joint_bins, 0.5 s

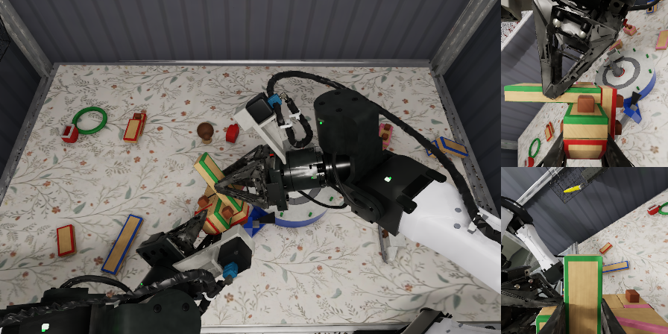R joints 38 78 60 -7 -51 16, 219 31 280, -3 97 -26, 82 -13 -56, 31. L joints -84 56 46 -25 -53 13, 163 54 257, 85 -40 -33, -52 -57 -63, 31. Camera 3 4 709, 49 -2 -87, -1 -100 2

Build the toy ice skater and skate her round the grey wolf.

127 126 130 130 125 126 0 128 129 126 122 125 128 129
